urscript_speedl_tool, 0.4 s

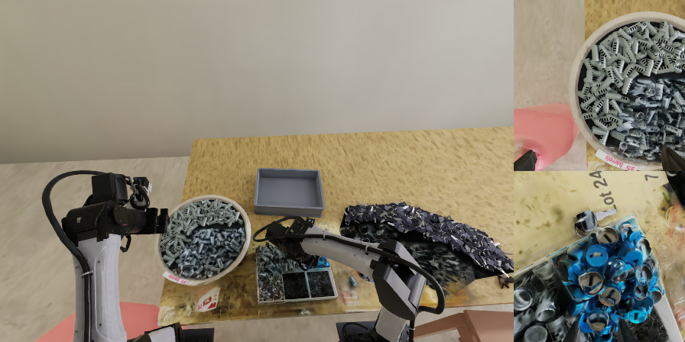R 162 809 311, 35 91 23, 89 -25 -37, 26. L -320 581 326, -3 87 48, 100 1 4, 92. Camera 896, -2 75 66, 100 2 0

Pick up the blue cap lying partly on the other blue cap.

speedl(in_tool([0.000, 0.000, 0.000, 0.00, 0.00, -0.01]), a=5) # right
rq_move(186) # right
speedl(in_tool([0.000, 0.000, 0.000, 0.00, 0.00, 0.00]), a=5) # left
rq_move(0) # left
